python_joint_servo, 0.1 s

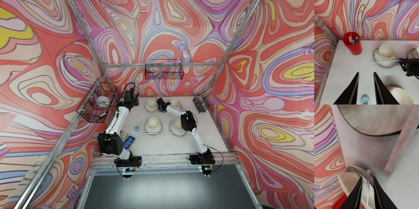R joints 36 145 123 -32 17 113, 536 23 45, 63 10 -77, -77 -8 -64, 24. L joints -7 88 84 -36 -6 -5, 447 271 264, 77 0 -64, 1 -100 0, 30. Camera -125 76 882, 64 -2 -76, -3 -100 0
right.servo_j([0.625, 2.523, 2.154, -0.563, 0.294, 1.978])
right.gripper.move(0.024)
left.servo_j([-0.124, 1.540, 1.473, -0.623, -0.100, -0.080])
left.gripper.move(0.030)

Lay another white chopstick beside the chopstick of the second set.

right.servo_j([0.613, 2.367, 2.109, -0.684, 0.340, 1.939])
